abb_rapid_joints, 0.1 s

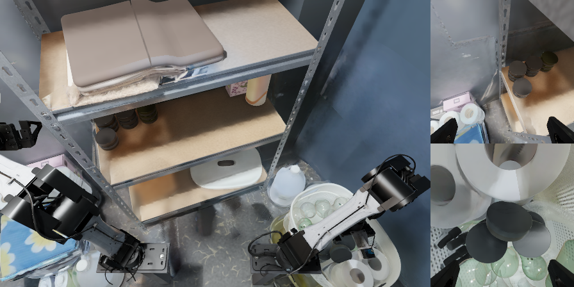R joints -62 132 53 -14 18 112, 93 -513 214, -30 -11 -95, -12 99 -8, 93. L joints 65 91 94 -60 49 48, 274 506 661, 84 -1 -55, 1 -100 2, 95. Camera -139 -16 1195, 56 0 -83, 0 -100 0
T_ROB_R: MoveAbsJ [-61.6,131.9,53.5,-14.1,18.2,112.1], vmax, fine, tool0;
T_ROB_R: g_MoveTo 92.5;
T_ROB_L: MoveAbsJ [64.5,91.5,94.0,-59.9,49.4,47.7], vmax, fine, tool0;
T_ROB_L: g_MoveTo 94.6;

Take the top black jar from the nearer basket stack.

T_ROB_R: MoveAbsJ [-63.1,136.2,54.0,-11.5,19.1,114.7], vmax, fine, tool0;
T_ROB_R: g_MoveTo 93.5;
